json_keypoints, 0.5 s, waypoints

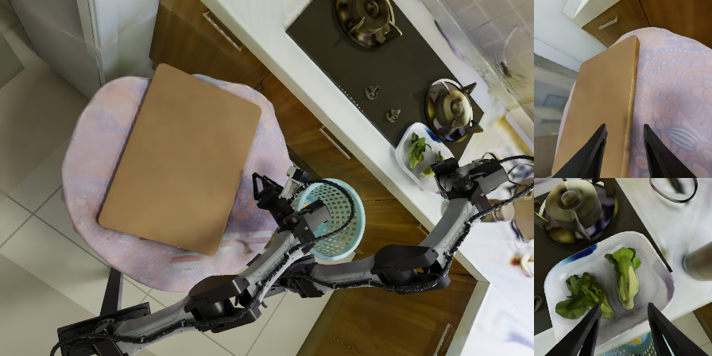R 233 -726 211, 20 -58 -79, -96 -28 -4, 57. L 309 -197 77, 81 16 -56, -27 -75 -60, 46. Camera 324 150 969, -2 -38 -92, -17 -91 38
{"right": {"points": [208.3, -656.4, 305.7, 269.5, -715.0, 212.5, 196.0, -736.7, 209.4]}, "left": {"points": [211.8, -215.3, 143.9, 300.6, -221.2, 56.9, 318.4, -171.9, 96.7]}}

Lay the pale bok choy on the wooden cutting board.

{"right": {"points": [207.9, -656.6, 304.8, 269.3, -714.8, 211.6, 196.4, -737.2, 208.9]}, "left": {"points": [206.9, -151.7, 223.2, 294.1, -146.9, 134.6, 311.7, -101.2, 179.1]}}
